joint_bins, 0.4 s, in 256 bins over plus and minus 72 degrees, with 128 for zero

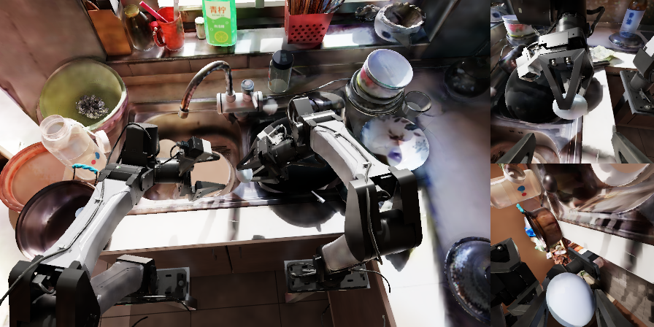R joints 10 87 59 -57 -57 26, 234 -39 160, -10 84 -53, -29 -53 -80, 46. L joints -13 66 41 -24 63 44, 221 32 196, 10 -93 -35, -99 -12 3, 77. Camera -109 -16 859, 46 -3 -89, -6 -100 0

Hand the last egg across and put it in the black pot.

128 128 128 128 128 128 109 128 128 128 128 128 128 213
